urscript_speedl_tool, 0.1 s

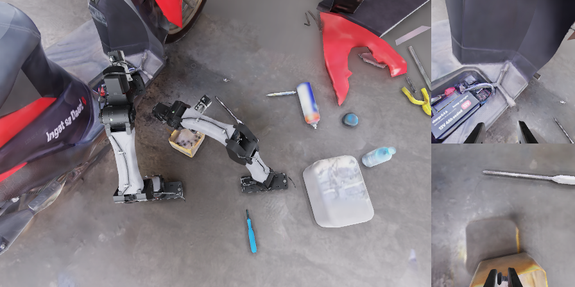R -76 1145 432, 30 86 42, 75 7 -66, 12. L -279 872 480, -8 56 82, 98 -12 17, 32. Camera 1298, 0 96 27, 100 0 0

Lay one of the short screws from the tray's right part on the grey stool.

speedl(in_tool([0.099, 0.015, 0.027, -0.08, 0.03, 0.16]), a=5) # right
rq_move(230) # right
speedl(in_tool([0.000, 0.000, 0.000, 0.00, 0.00, 0.00]), a=5) # left
rq_move(166) # left
